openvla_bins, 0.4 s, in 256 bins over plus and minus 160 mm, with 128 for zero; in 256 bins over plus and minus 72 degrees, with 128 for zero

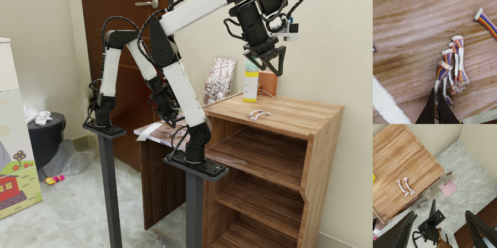R 243 -159 804, 47 79 38, 19 34 -92, 94. L -65 9 1371, 32 79 52, 55 30 -78, 5. Camera 523, 0 -94 -35

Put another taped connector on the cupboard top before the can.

128 128 128 128 128 128 255 128 129 128 128 128 128 0
